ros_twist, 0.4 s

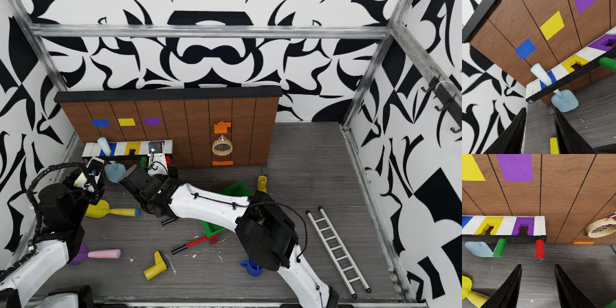R 374 130 177, 88 6 -47, 7 -100 1, 51. L 353 338 195, 98 6 -18, -6 -82 -57, 44. Camera -127 -58 870, 63 -2 -78, 0 -100 2

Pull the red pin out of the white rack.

right_twist: {linear: {x: 0.044, y: 0.001, z: -0.027}, angular: {x: 0.00, y: 0.02, z: -0.02}}
right_gripper: {position: 0.051}
left_twist: {linear: {x: 0.000, y: -0.003, z: 0.003}, angular: {x: 0.00, y: -0.01, z: -0.01}}
left_gripper: {position: 0.044}
